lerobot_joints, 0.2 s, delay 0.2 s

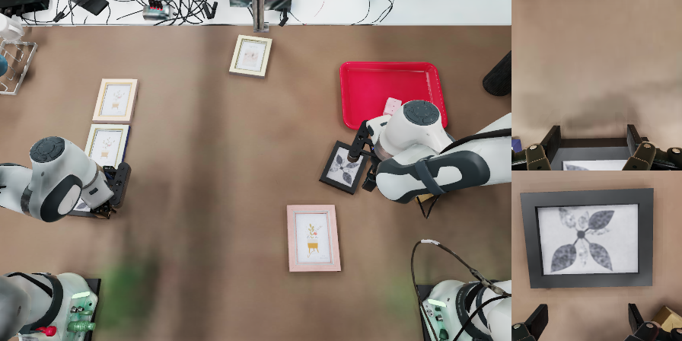R joints 24 9 3 -153 -3 162 -35, 369 -339 37, 0 0 -100, 91 -42 0, 89. L joints -19 3 0 -171 0 174 76, 285 441 14, -2 1 -100, -100 6 2, 75. Camera 10 -22 973, 36 3 -93, 2 -100 -3
{"right_j1.pos": 24.1, "right_j2.pos": 8.9, "right_j3.pos": 3.0, "right_j4.pos": -152.8, "right_j5.pos": -2.6, "right_j6.pos": 161.6, "right_j7.pos": -35.4, "right_grip.pos": 100, "left_j1.pos": -18.7, "left_j2.pos": 3.2, "left_j3.pos": 0.3, "left_j4.pos": -171.4, "left_j5.pos": 0.0, "left_j6.pos": 174.1, "left_j7.pos": 76.4, "left_grip.pos": 84}

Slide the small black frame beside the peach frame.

{"right_j1.pos": 24.3, "right_j2.pos": 8.9, "right_j3.pos": 2.8, "right_j4.pos": -152.7, "right_j5.pos": -2.6, "right_j6.pos": 161.5, "right_j7.pos": -35.3, "right_grip.pos": 100, "left_j1.pos": -9.1, "left_j2.pos": 2.3, "left_j3.pos": 4.8, "left_j4.pos": -172.4, "left_j5.pos": -1.6, "left_j6.pos": 174.3, "left_j7.pos": 89.1, "left_grip.pos": 83}
